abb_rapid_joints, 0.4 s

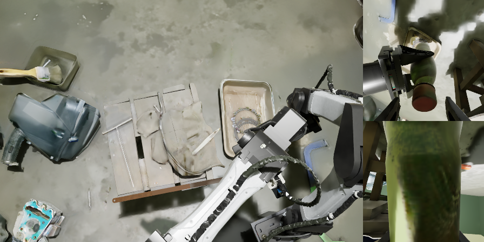R joints -26 112 53 -62 -45 42, 227 -240 273, -2 79 -61, -99 -10 -10, 56. L joints -66 135 131 -67 0 110, 216 -225 371, 13 -28 -95, -5 96 -29, 60. Camera 160 10 1094, 26 -11 -96, -37 -93 1
T_ROB_R: MoveAbsJ [-26.1,112.2,52.8,-62.0,-44.5,41.8], vmax, fine, tool0;
T_ROB_R: g_MoveTo 55.6;
T_ROB_L: MoveAbsJ [-66.0,135.3,130.7,-67.5,-0.3,109.9], vmax, fine, tool0;
T_ROB_L: g_MoveTo 60.2;

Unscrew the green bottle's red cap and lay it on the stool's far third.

T_ROB_R: g_MoveTo 14.9;
T_ROB_L: MoveAbsJ [-66.3,134.9,129.6,-66.7,-0.6,109.4], vmax, fine, tool0;
T_ROB_L: g_MoveTo 60.6;
